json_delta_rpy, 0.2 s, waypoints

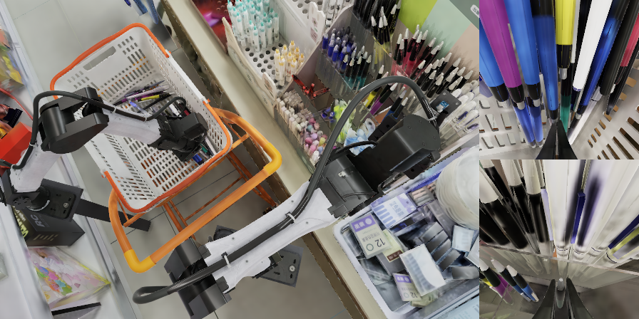R 293 -560 288, 70 -52 -49, -57 -82 4, 10. L 287 -26 -162, 20 -13 -97, 81 -53 24, 0. Camera 1 -371 900, 25 18 -95, 26 -96 -11

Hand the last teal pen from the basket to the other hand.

{"right": {"position": {"x": -4.7, "y": 5.3, "z": -24.6}, "rotation": {"roll": 1.2, "pitch": 1.2, "yaw": 0.0}, "grip": 0.04}, "left": {"position": {"x": 4.1, "y": -0.8, "z": -0.1}, "rotation": {"roll": 0.0, "pitch": -0.7, "yaw": -1.0}}}
